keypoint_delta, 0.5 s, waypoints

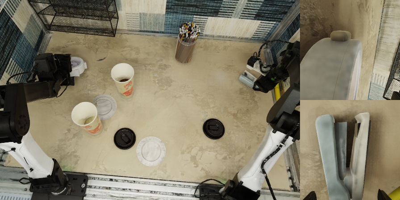R 498 793 460, -6 97 22, 70 -12 70, 69. L -351 767 530, 7 58 81, 4 -81 58, 92. Camera 834, 1 90 43, 100 -1 0

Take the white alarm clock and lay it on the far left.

R498517503504501505497501498 L498506474500496503499503498
